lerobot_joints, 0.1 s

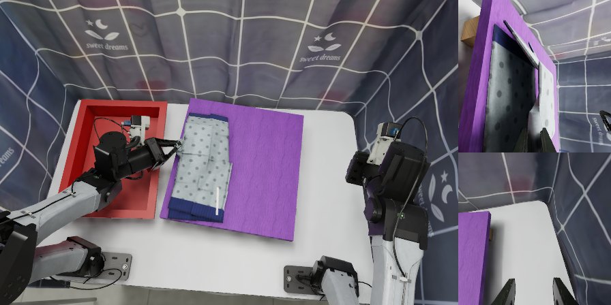R joints -10 51 57 -47 -1 0, 269 -359 253, 74 -13 -66, -17 -99 0, 36. L joints -20 76 27 27 30 -63, 314 108 148, 58 -75 -32, -2 -41 91, 11. Camera -37 -46 920, 40 1 -91, 7 -100 2
{"right_j1.pos": -10.4, "right_j2.pos": 51.1, "right_j3.pos": 57.2, "right_j4.pos": -47.3, "right_j5.pos": -0.5, "right_j6.pos": -0.4, "right_grip.pos": 39, "left_j1.pos": -19.6, "left_j2.pos": 76.0, "left_j3.pos": 26.6, "left_j4.pos": 27.1, "left_j5.pos": 30.3, "left_j6.pos": -62.6, "left_grip.pos": 12}

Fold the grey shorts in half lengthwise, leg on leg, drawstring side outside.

{"right_j1.pos": -10.4, "right_j2.pos": 51.1, "right_j3.pos": 57.2, "right_j4.pos": -47.3, "right_j5.pos": -0.5, "right_j6.pos": -0.4, "right_grip.pos": 39, "left_j1.pos": -19.5, "left_j2.pos": 76.1, "left_j3.pos": 25.0, "left_j4.pos": 27.4, "left_j5.pos": 32.0, "left_j6.pos": -62.4, "left_grip.pos": 0}
